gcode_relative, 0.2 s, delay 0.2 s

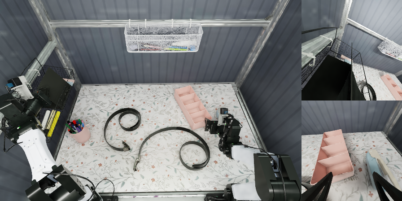R 384 -308 97, 91 3 -42, 1 -100 -4, 94. L 383 491 374, 99 -5 -13, 0 -92 39, 2. Camera -111 44 898, 62 0 -78, -1 -100 -1

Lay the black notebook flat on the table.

T2 G91 G1 X-0.7 Y0.0 Z0.0 A0.0 B0.0 C0.0 S0.0
